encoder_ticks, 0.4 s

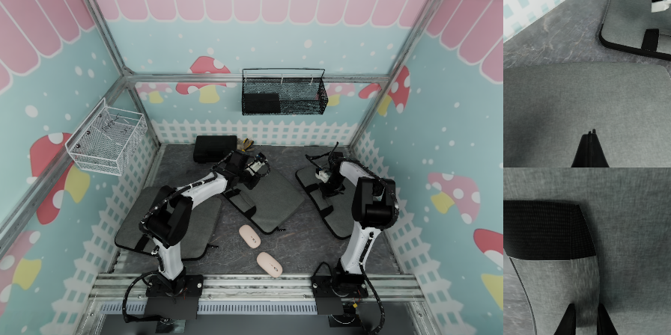R joints -4 115 83 -57 -1 -24, 375 -332 44, 2 1 -100, 32 -95 0, 15. L joints -33 106 76 -12 15 13, 410 -4 144, 46 -60 -66, -79 -62 0, 0. Camera -141 42 896, 63 -2 -78, 0 -100 2
1997,3353,2992,1401,2039,1779,15,1676,3259,2916,1906,2221,2201,0

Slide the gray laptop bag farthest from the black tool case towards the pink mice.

1973,3248,2860,1416,2043,1747,0,1676,3259,2916,1906,2221,2201,0
